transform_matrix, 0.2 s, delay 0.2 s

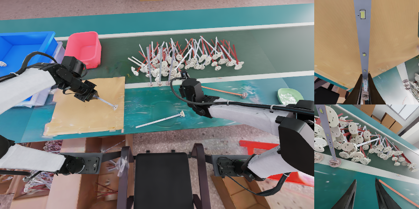R 441 -168 98, 88 -6 -47, 17 -89 42, 38. L 350 356 85, 10 -8 -99, 89 -45 12, 10. Camera 95 1 610, 37 1 -93, 1 -100 -1
right matrix: 0.444 0.169 0.880 0.441 0.451 -0.891 -0.056 -0.168 0.775 0.422 -0.471 0.098; gripper: 0.038
left matrix: 0.454 0.886 0.099 0.350 0.891 -0.448 -0.078 0.356 -0.025 0.123 -0.992 0.085; gripper: 0.010

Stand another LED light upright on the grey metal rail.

right matrix: 0.539 0.346 0.768 0.449 0.667 -0.732 -0.138 -0.232 0.515 0.587 -0.625 0.093; gripper: 0.039
left matrix: 0.624 0.708 0.330 0.378 0.734 -0.676 0.064 0.322 0.269 0.202 -0.942 0.129; gripper: 0.000
